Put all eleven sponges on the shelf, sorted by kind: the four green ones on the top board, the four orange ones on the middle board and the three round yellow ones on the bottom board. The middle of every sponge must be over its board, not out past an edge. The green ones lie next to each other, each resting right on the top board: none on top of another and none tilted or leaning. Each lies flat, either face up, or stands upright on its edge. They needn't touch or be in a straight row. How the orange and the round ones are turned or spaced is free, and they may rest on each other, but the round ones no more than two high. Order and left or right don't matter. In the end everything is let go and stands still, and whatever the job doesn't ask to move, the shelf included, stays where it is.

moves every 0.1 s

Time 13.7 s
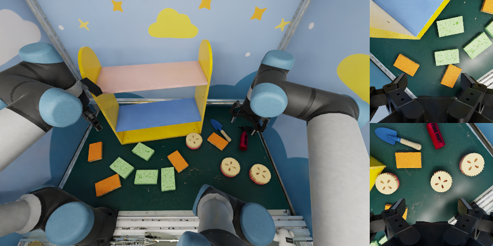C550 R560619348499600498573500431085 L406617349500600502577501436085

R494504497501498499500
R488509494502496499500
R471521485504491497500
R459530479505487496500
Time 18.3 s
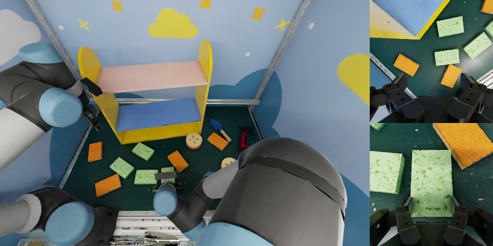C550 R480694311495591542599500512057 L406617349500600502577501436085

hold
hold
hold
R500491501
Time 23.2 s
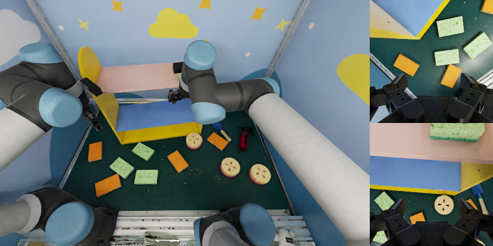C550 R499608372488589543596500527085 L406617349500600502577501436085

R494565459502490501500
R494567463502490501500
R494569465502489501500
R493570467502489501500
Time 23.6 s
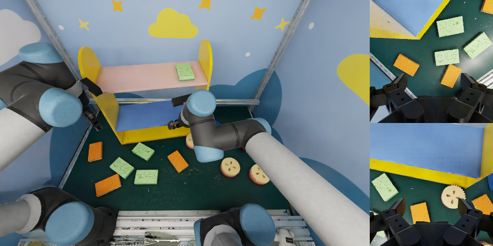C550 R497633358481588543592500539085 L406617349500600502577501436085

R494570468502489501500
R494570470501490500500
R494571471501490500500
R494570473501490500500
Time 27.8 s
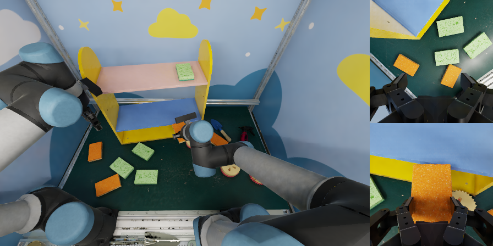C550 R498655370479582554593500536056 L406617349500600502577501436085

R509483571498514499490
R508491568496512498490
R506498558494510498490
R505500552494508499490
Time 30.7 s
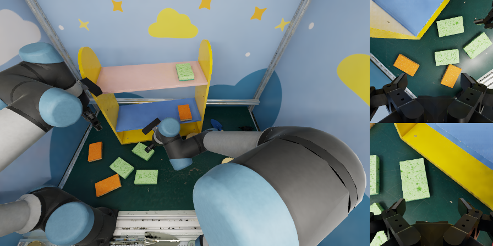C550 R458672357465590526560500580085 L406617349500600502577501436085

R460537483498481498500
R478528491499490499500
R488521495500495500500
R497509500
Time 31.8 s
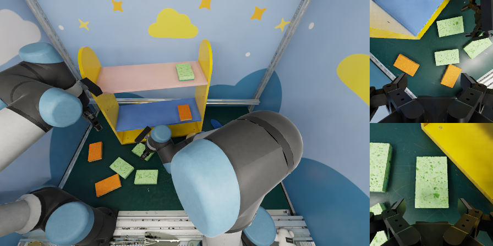C550 R449683354463591521549500587085 L406617349500600502577501436085

R489518506
R487521507
R490521506
R494520504
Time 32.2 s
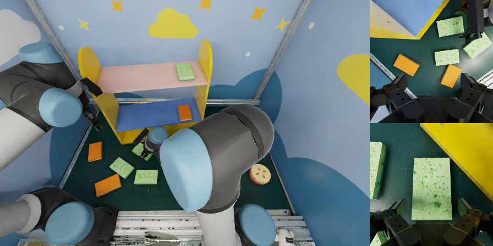C550 R446690356463591521549500587085 L406617349500600502577501436085

R497514502
R498510501
R499504501500500500460
R499502500500500500460
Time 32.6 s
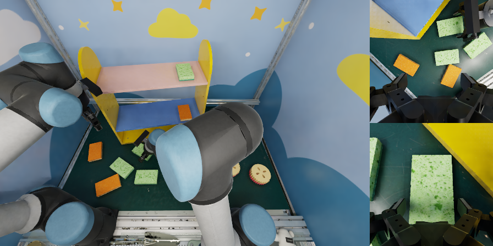C550 R445694357463591521549500587076 L406617349500600502577501436085

R499500500500500500460
R500500500500500500460
R500500501500500500460
R500500501500500500460
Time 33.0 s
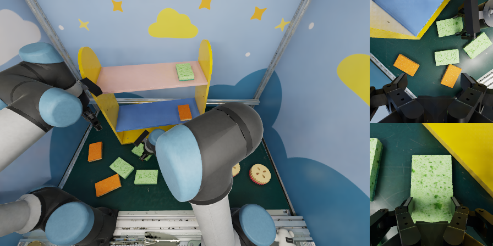C550 R445694357463591521549500587058 L406617349500600502577501436085

R500500500500500500460
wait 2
R501491500
R501482499
R505457497501503501490
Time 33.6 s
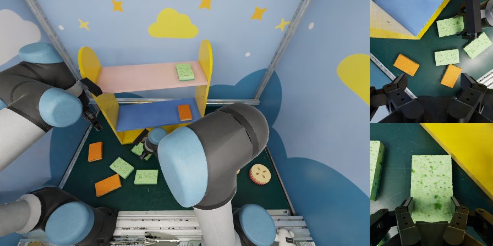C550 R445690356463591521549500587058 L406617349500600502577501436085

R508440495501506502490
R513423492503509504490
R516420490503511505490
R520418489504512505490
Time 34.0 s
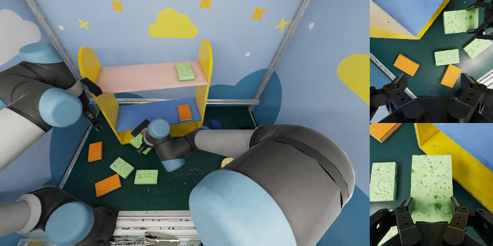C550 R450664353462588527559500581058 L406617349500600502577501436085

R521418490504513505490
R522419491504513504490
R522418493504514505490
R522418497504515504490
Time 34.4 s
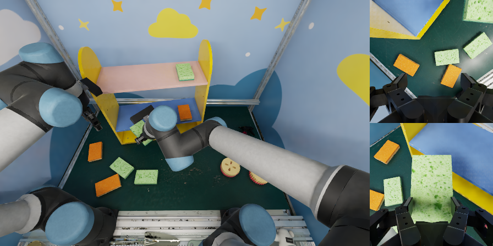C550 R458635350463585538571500570058 L406617349500600502577501436085

R523417499505515504490
R524418506504516503490
R524418511504517502490
R524424526501519501490
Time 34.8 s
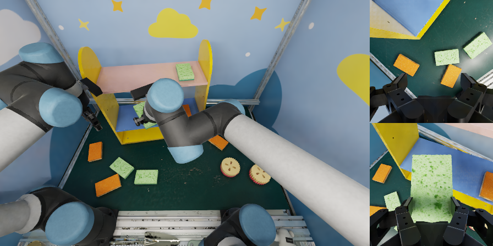C550 R466606353469582548584500554058 L406617349500600502577501436085

R523428536500519500490
R521445555497518499490
R518458566495518498490
R513478572492516497490
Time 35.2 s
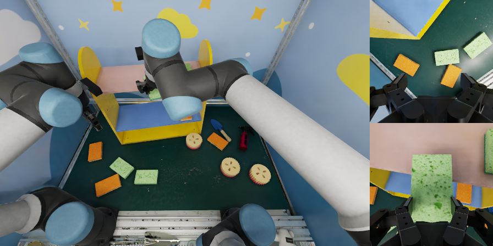C550 R473587373482585550594500533058 L406617349500600502577501436085

R510488570491514497490
R507500562492510498490
R506504555493509498490
R503511540495506499490
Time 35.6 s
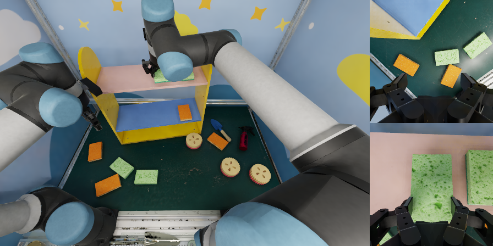C550 R475586392490589544598500522058 L406617349500600502577501436085

R502514531496505499490
R501514517
R501510510
R501505503501500500527
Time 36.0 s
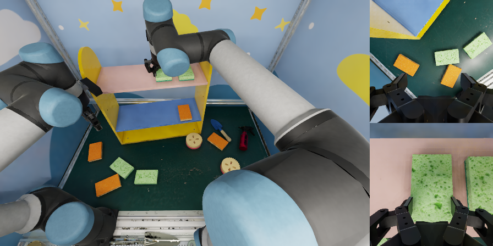C550 R476591401493591541598500518058 L406617349500600502577501436085

R501503501500500500527
R500501500500500500527
R500500500500500500522
R500500500500500500509
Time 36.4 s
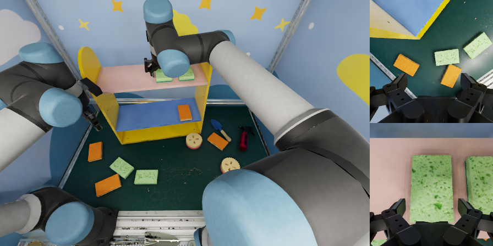C550 R476592401493591541598500518085 L406617349500600502577501436085

hold
hold
hold
hold
R502495494
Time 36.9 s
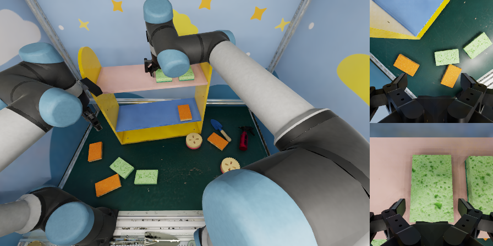C550 R476592401493591541598500518085 L406617349500600502577501436085

R503491488
R509490470503501501500
R514493457505502501500
R523510448509504501500
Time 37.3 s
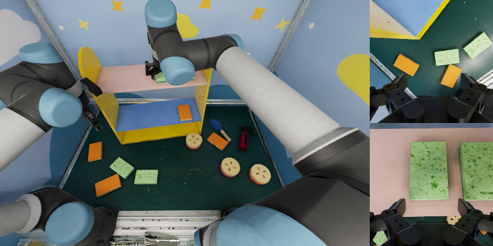C550 R480590390493589545599500516085 L406617349500600502577501436085

R527524449510505501500
R530546458512508501500
R530555467512509502500
R529566480512511501500
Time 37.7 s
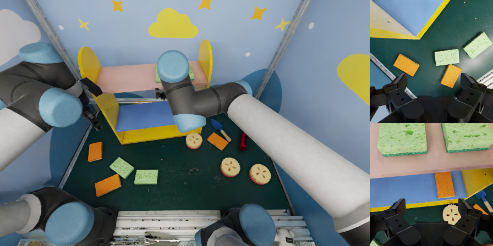C550 R490607376497582558600500506085 L406617349500600502577501436085

R528567486511511501500
R527570492511512500500
R527571494510512500500
R525572497509513499500
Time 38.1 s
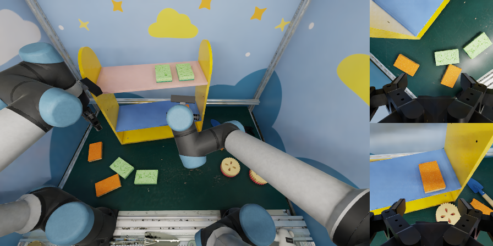C550 R500632373506573568600500491085 L406617349500600502577501436085

R525573498509513498500
R524573499509512498500
R524574500508511498500
R521570501507511498500
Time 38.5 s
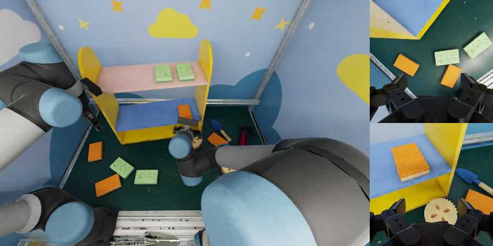C550 R509658373518565574597500476085 L406617349500600502577501436085

R520568501507511498500
R516557501505508498500
R512549500504506499500
R506532500502503499500
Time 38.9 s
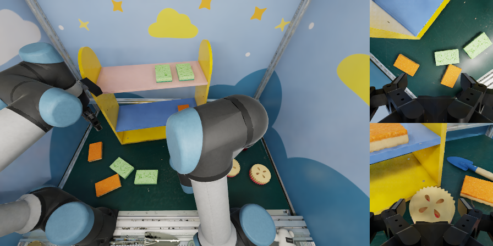C550 R514678373527559576594500466085 L406617349500600502577501436085

R503523500
R500509501
R499504500
hold
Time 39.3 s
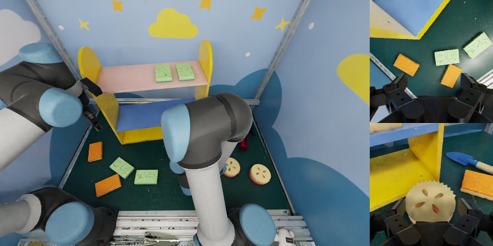C550 R515682373528559576594500466085 L406617349500600502577501436085

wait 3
R499506500
R498513500
R498517500
R499515500
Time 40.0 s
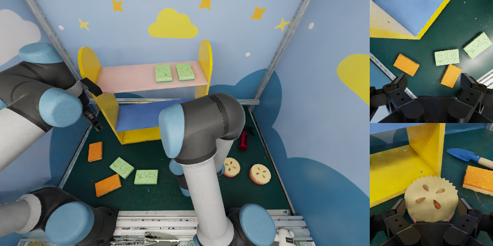C550 R514686373528559576594500466085 L406617349500600502577501436085

R500512500
R500511500
R499509500
R499508501
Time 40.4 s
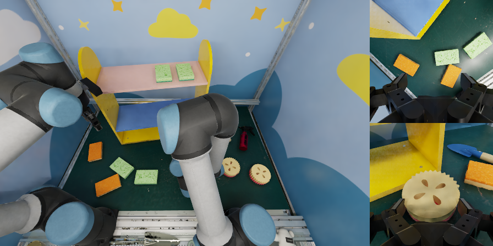C550 R514690373528559576594500466085 L406617349500600502577501436085

R500505501
R500504500
R500502500500500500460
R500501500500500500460
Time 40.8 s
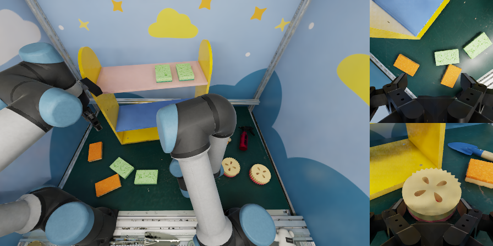C550 R514691373528559576594500466084 L406617349500600502577501436085

R500500500500500500460
R500500500500500500460
R500500500500500500460
R500500500500500500460
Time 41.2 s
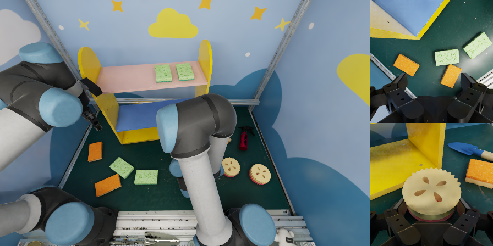C550 R514691373528559576594500466081 L406617349500600502577501436085

R500493500
R500486501
R498474503500498500490
R496468505500495500490
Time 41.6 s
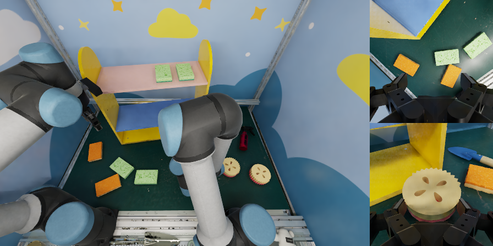C550 R513686374527559576594500467081 L406617349500600502577501436085

R489470514500488500490
R484478522500482500490
R479491535500475500490
R478499542501472500490
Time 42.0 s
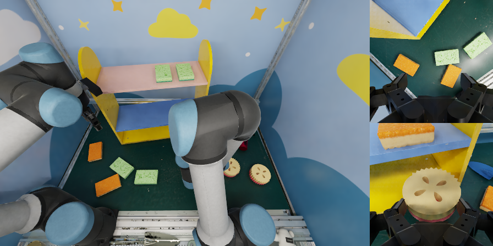C550 R507679383508559580600500491080 L406617349500600502577501436085

R481507543501474500490
R484511538500478500490
R490515527500487500490
R494518520500492500490
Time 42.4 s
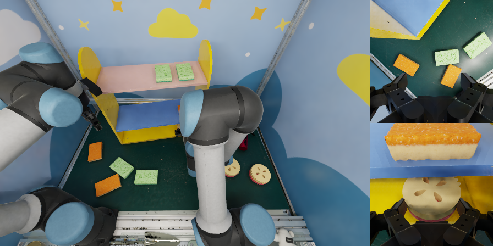C550 R502684395488559580599500515080 L406617349500600502577501436085

R498515510
R499511506
R499505502500500500514
R499503501500500500505
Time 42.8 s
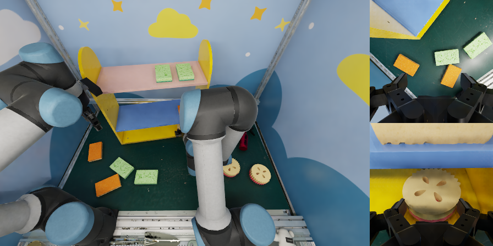C550 R502687397486559580599500517080 L406617349500600502577501436085

R500502498500500500505
R501504496
R502504492
R502503488
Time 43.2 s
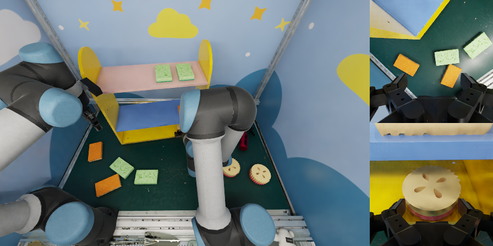C550 R502688396486559580599500517085 L406617349500600502577501436085

R501502491
R500501495
hold
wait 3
R502494493
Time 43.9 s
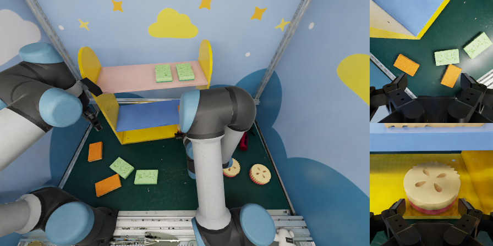C550 R502688394486559580599500517085 L406617349500600502577501436085

R505487486499499500500
R518479477496494499500
R529475473494490499500
R547476476489483497500
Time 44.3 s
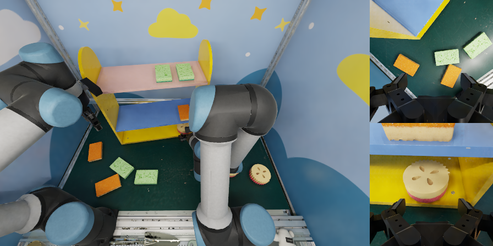C550 R509682386480564574597500525085 L406617349500600502577501436085

R557480483487478495500
R562484492486475494500
R559488497488476494500
R556492501488477492500
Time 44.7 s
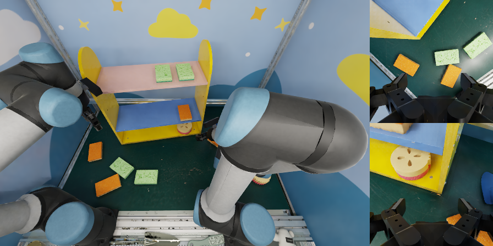C550 R531677382466578553585501553085 L406617349500600502577501436085

R556494503489477491500
R547501503492480492500
R541507504494483493500
R524513503497490496500
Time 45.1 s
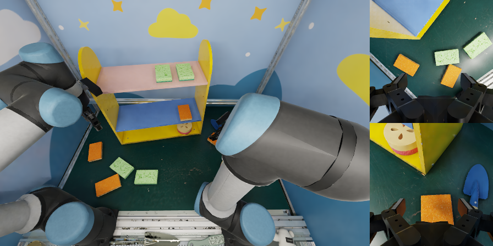C550 R547679383463586536570500572085 L406617349500600502577501436085

R513514503498495497500
R503510501
R502504501
hold
